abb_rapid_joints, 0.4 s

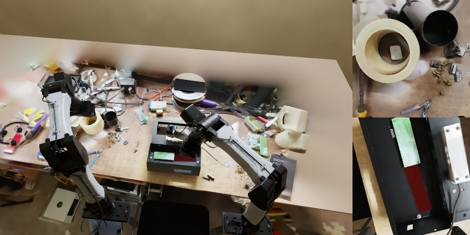R joints 45 103 103 -75 -9 -29, 254 -15 203, 6 30 -95, 97 -25 -1, 70. L joints 25 109 111 -80 6 23, 372 462 203, 24 0 -97, 1 -100 0, 70. Camera -97 11 971, 54 3 -84, 9 -100 2
T_ROB_R: MoveAbsJ [45.2,103.1,103.0,-74.8,-9.1,-29.4], vmax, fine, tool0;
T_ROB_R: g_MoveTo 69.5;
T_ROB_L: MoveAbsJ [24.9,109.1,111.3,-79.6,6.1,23.5], vmax, fine, tool0;
T_ROB_L: g_MoveTo 69.7;

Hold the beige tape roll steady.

T_ROB_R: MoveAbsJ [44.9,101.7,102.5,-74.8,-9.3,-29.4], vmax, fine, tool0;
T_ROB_R: g_MoveTo 70.2;
T_ROB_L: MoveAbsJ [24.9,108.9,111.2,-79.3,6.5,24.0], vmax, fine, tool0;
T_ROB_L: g_MoveTo 70.4;
